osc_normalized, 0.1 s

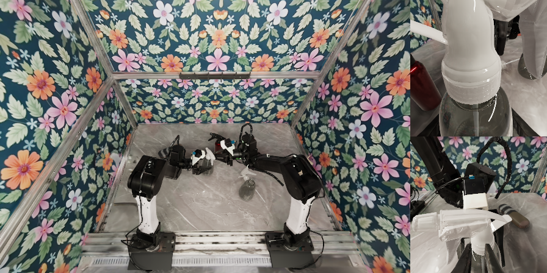R 354 22 178, -1 99 -13, 100 1 -2, 14. L 358 52 104, 16 -97 -20, -99 -15 -4, 63. Camera -113 69 903, 64 0 -77, -1 -100 0

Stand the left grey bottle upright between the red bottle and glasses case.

[0.008, -0.004, 0.002, 0.004, -0.006, 0.023, -0.07, 0.000, 0.000, 0.000, -0.003, -0.005, -0.001, -0.14]
